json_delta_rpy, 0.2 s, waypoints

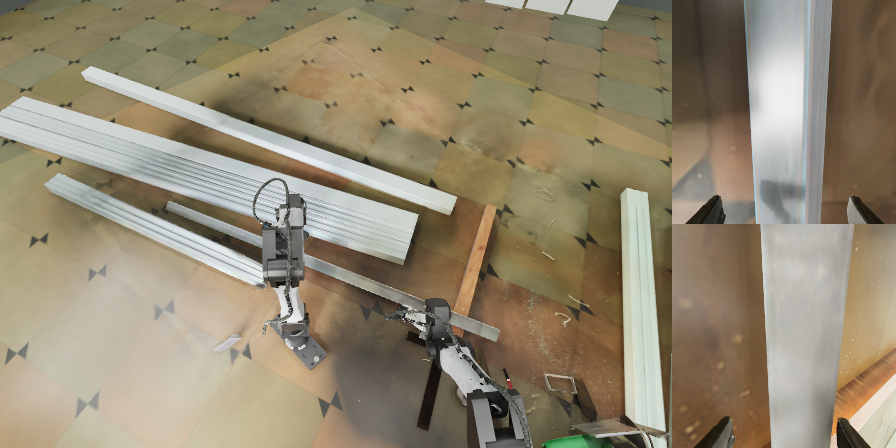R 344 48 43, 60 32 -73, 68 28 68, 61. L 179 535 42, -6 16 -99, 94 35 0, 72. Camera -164 -40 1095, 41 42 -81, 72 -70 0

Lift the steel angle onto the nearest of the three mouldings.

{"right": {"position": {"x": 12.7, "y": 5.4, "z": -2.7}, "rotation": {"roll": 0.6, "pitch": -0.5, "yaw": -0.3}, "grip": 0.64}, "left": {"position": {"x": 1.7, "y": 3.2, "z": -18.1}, "rotation": {"roll": -0.1, "pitch": 0.1, "yaw": -0.3}, "grip": 0.76}}
